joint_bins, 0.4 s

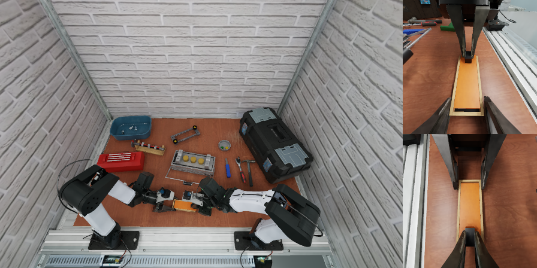R joints 53 81 25 1 -18 -24, 140 -30 34, 8 63 -77, 99 -13 0, 14. L joints -28 99 16 26 57 50, 152 65 17, -12 -89 -45, -99 13 0, 44. Camera -123 -59 886, 64 0 -77, 0 -100 1

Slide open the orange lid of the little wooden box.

107 97 110 112 118 113 20 128 128 128 128 128 129 108
